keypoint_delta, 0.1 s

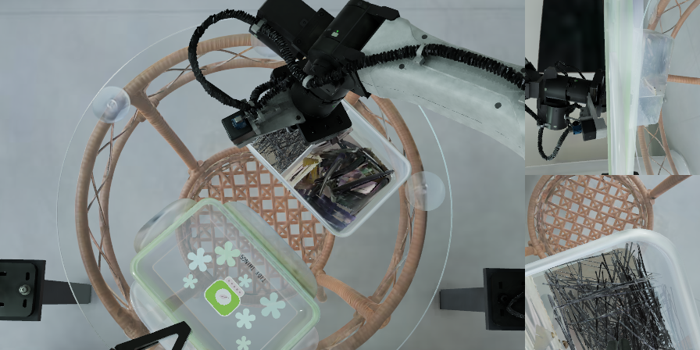R 34 804 230, -24 96 -12, -42 0 91, 2. L -96 715 -36, 72 16 67, -7 98 -16, 11. Camera 854, -1 98 20, 100 1 0

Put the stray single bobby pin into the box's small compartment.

R500503500497501506501500497 L500500500501490502499510498
